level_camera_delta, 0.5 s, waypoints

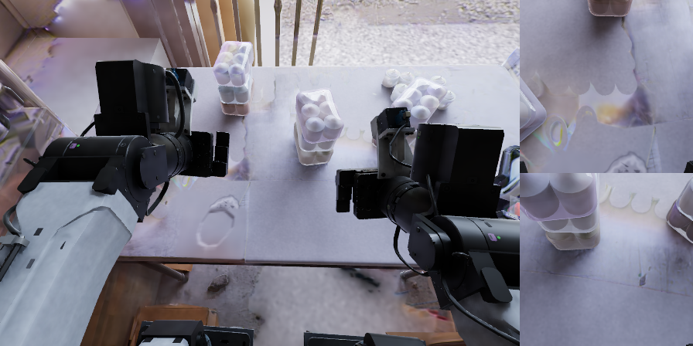R 166 404 205, -5 75 66, 100 2 5, 95. L -125 385 263, 8 78 62, 99 0 -13, 95. Camera 560, -3 88 48, 100 4 0

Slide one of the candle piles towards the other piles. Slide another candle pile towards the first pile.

R467561543550498501500 L519559596548501494500
